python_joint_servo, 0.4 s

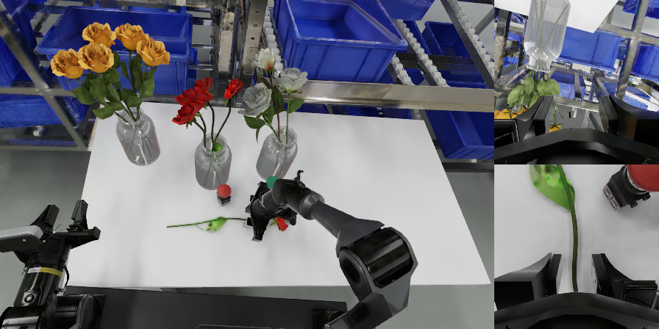R joints 30 108 -56 26 38 103, 269 -81 33, 1 29 -96, 100 -6 -1, 31. L joints 4 11 -9 7 17 -19, 189 325 210, 96 13 -24, -18 96 -22, 48. Camera -2 15 845, 48 -9 -88, 5 -99 13
right.servo_j([0.516, 1.881, -0.971, 0.462, 0.668, 1.797])
right.gripper.move(0.031)
left.servo_j([0.063, 0.198, -0.151, 0.114, 0.303, -0.340])
left.gripper.move(0.048)

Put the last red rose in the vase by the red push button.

right.servo_j([0.531, 1.920, -0.943, 0.506, 0.591, 1.754])
right.gripper.move(0.030)
